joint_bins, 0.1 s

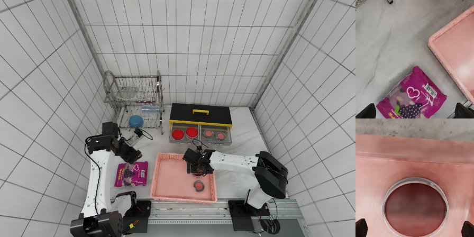R joints 59 96 59 -45 13 58, 194 -58 49, 26 -1 -97, -1 -100 1, 92. L joints 11 62 67 -77 22 47, 216 280 222, 36 -30 -88, -64 -77 0, 86. Camera -124 68 886, 64 0 -77, 0 -100 0

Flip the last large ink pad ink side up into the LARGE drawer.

128 130 125 133 128 128 254 127 125 126 130 130 121 237
